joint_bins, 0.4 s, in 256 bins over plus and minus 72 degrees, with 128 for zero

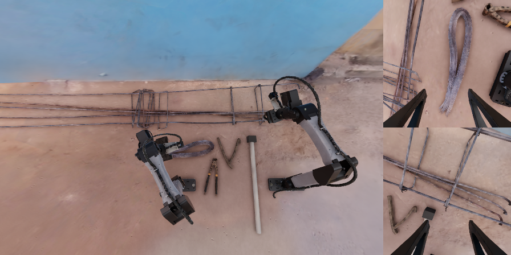R joints 16 99 89 -63 -1 -4, 370 -201 181, 27 10 -96, 35 -94 0, 69. L joints 30 70 59 -76 23 107, 199 349 164, 24 -31 -92, -95 -25 -17, 74. Camera 70 229 1076, 25 0 -97, -1 -100 0

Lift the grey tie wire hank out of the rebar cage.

128 128 128 128 128 128 192 128 128 128 128 128 128 204
